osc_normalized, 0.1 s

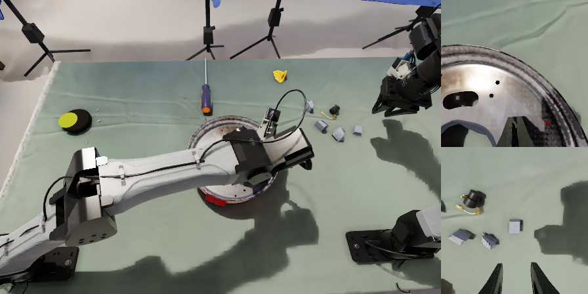R 323 -458 113, 5 0 -100, -31 -95 -2, 32. L 241 -118 59, 56 -21 -80, -37 -93 -1, 7. Camera -9 12 589, 45 -5 -89, -5 -100 3

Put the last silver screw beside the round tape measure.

[-0.044, 0.004, -0.020, 0.000, 0.006, 0.000, 0.31, -0.016, 0.015, 0.052, -0.018, -0.002, 0.005, 1.00]
